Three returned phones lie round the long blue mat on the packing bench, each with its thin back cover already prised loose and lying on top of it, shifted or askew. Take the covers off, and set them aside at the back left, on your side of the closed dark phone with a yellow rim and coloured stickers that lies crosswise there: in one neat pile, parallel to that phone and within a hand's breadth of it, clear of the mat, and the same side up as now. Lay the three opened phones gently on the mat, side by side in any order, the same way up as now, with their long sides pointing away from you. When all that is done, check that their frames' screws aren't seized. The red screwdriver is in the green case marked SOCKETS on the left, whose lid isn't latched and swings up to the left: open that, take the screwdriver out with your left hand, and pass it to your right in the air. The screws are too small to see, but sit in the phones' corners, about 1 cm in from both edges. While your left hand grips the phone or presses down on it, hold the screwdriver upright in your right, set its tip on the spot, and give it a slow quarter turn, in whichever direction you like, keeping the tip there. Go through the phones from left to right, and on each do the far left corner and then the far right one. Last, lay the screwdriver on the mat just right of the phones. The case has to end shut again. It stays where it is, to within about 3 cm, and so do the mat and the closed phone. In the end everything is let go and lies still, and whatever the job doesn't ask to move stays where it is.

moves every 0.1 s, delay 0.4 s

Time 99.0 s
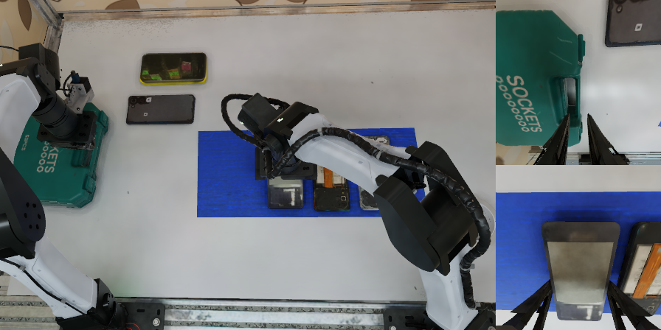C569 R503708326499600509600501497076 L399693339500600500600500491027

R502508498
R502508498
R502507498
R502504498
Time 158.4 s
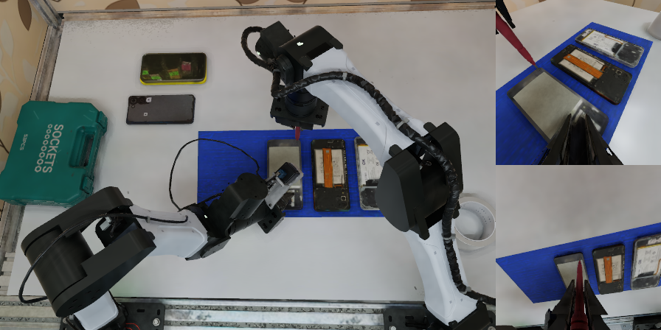C569 R511690344502600504598499478014 L505707314565560546557500418021

R498509497497468500490 L497506497
R498509496496468500490 L497506497
R499509496496468500490 L497506498
R499509496496468500490 L496506498
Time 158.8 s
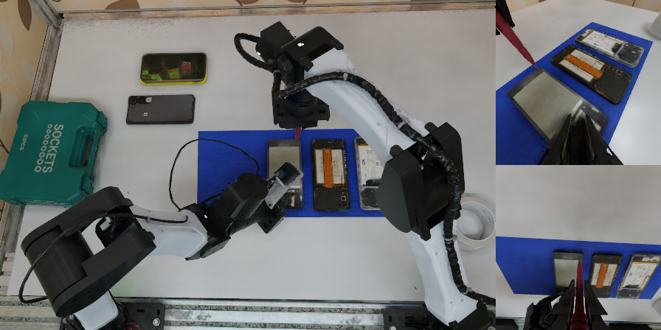C569 R510690344501600504600499506014 L505707314565560546557500418021

R499509496496468500490 L497506498
R499509496496469500490 L497506497
R499509496496470500490 L497506497
R499509497496474500490 L497506498
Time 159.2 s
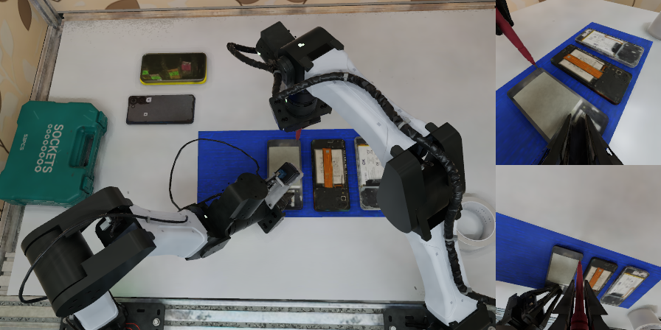C569 R510690344500600504594498533014 L505707314565560546557500418021

R499509497496478501490 L497506498
R499509497496483501490 L497506498
R499509497496487501490 L497506497
R501503495496491501490 L497506497
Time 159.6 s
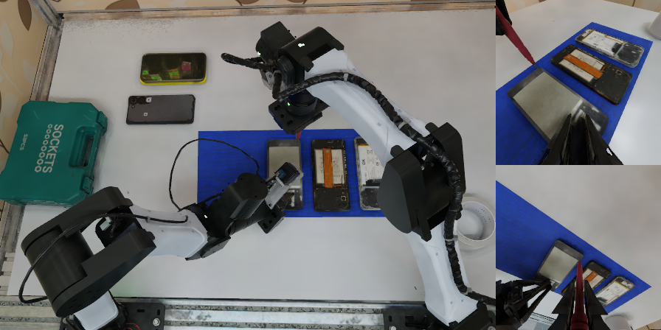C569 R510690344500600504582498558014 L505707314565560546557500418021

R502497493496494501490 L497506498
R501489495497496501490 L493505495497499505500
R500481497497498502490 L489505493495499507500
R499478499498498502490 L489491491495499507500
